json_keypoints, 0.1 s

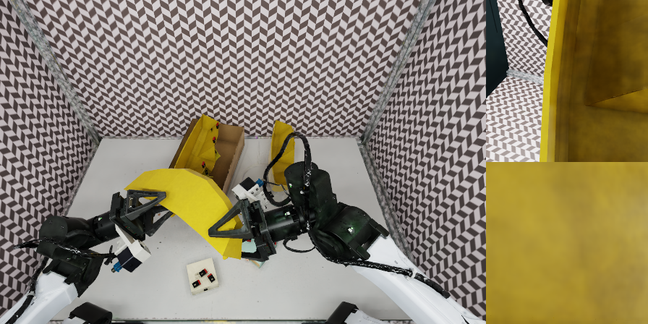R 104 -20 379, -20 95 -23, 1 -23 -97, 84. L 184 101 380, 25 -93 29, -5 -31 -95, 43. Camera -117 -60 870, 64 1 -77, 0 -100 0
{"right": {"points": [127.6, -134.1, 406.5, 103.2, -7.8, 430.2, 103.8, -31.7, 328.7]}, "left": {"points": [154.9, 211.8, 345.4, 182.9, 90.9, 349.8, 186.1, 110.4, 409.8]}}

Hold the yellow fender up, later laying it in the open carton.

{"right": {"points": [127.6, -134.2, 406.6, 103.4, -12.5, 410.4, 103.7, -27.1, 348.6]}, "left": {"points": [154.9, 209.6, 354.4, 182.6, 88.7, 360.8, 183.2, 108.8, 421.2]}}
